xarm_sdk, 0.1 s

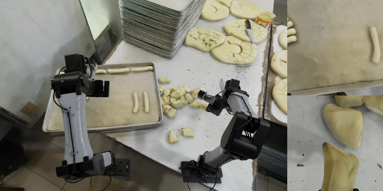R 316 -308 81, 25 14 -96, 81 -57 13, 32. L 273 269 318, 48 -1 -88, 0 -100 1, 95. Camera -99 45 894, 52 3 -86, 3 -100 -1
right.set_servo_cartesian([316.4, -308.0, 81.2, 172.4, -15.1, 56.6])
right.set_gripper_position(288)
left.set_servo_cartesian([272.7, 269.1, 318.1, 179.1, -28.7, 0.2])
left.set_gripper_position(850)

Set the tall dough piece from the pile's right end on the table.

right.set_servo_cartesian([317.1, -308.1, 89.8, 170.9, -16.6, 57.9])
right.set_gripper_position(274)
left.set_servo_cartesian([272.7, 269.0, 318.2, 179.1, -28.7, 0.2])
